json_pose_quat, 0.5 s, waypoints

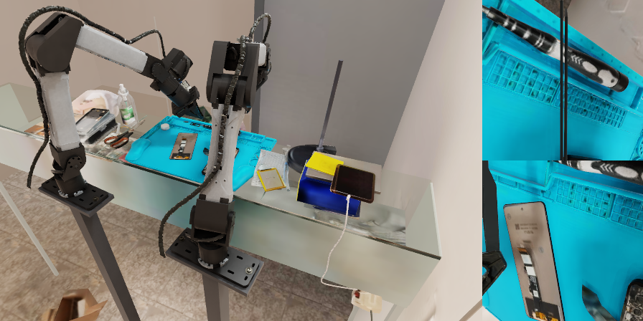R 414 -20 129, -5 60 -80, 20 -78 -60, 23. L 404 69 101, 48 -35 -80, 45 -68 57, 2. Camera -332 -470 591, 71 37 -60, 47 -88 1
{"right": {"position": [0.414, -0.020, 0.129], "rotation": [0.318, -0.942, -0.104, -0.009], "gripper": 0.023}, "left": {"position": [0.404, 0.069, 0.101], "rotation": [0.257, 0.900, 0.303, 0.179], "gripper": 0.002}}

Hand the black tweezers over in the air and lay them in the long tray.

{"right": {"position": [0.406, -0.077, 0.117], "rotation": [0.133, -0.954, -0.267, -0.031], "gripper": 0.024}, "left": {"position": [0.434, 0.121, 0.068], "rotation": [0.076, 0.747, 0.613, 0.245], "gripper": 0.000}}
